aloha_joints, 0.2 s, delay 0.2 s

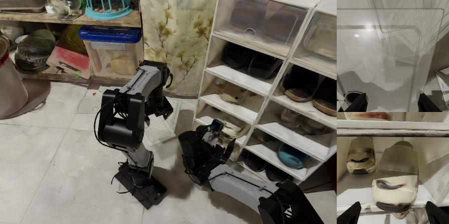R joints 77 133 93 10 74 27, 280 170 151, 99 1 -13, 1 -100 1, 94. L joints 28 75 60 -75 0 -41, 179 404 128, -1 0 -100, 93 -37 -1, 69. Camera -196 5 786, 50 45 -74, 67 -74 0
[0.483, 1.303, 1.042, -1.317, 0.003, -0.709, 0.73, 1.345, 2.316, 1.631, 0.176, 1.296, 0.471, 0.99]

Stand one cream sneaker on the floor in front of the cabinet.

[0.483, 1.303, 1.042, -1.317, 0.003, -0.709, 0.63, 1.289, 2.341, 1.641, 0.247, 1.245, 0.409, 1.00]
